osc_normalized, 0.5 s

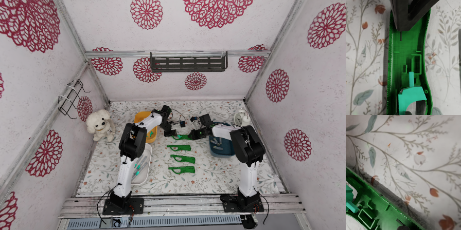R 404 -67 15, 25 60 -76, 42 -77 -47, 0. L 408 28 30, -3 -52 -85, -100 2 2, 5. Camera -121 56 880, 64 -1 -77, -2 -100 0

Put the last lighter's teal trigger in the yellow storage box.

[0.000, 0.000, 0.000, 0.000, 0.000, 0.000, 1.00, 0.000, -0.002, 0.135, 0.001, 0.002, 0.000, 1.00]
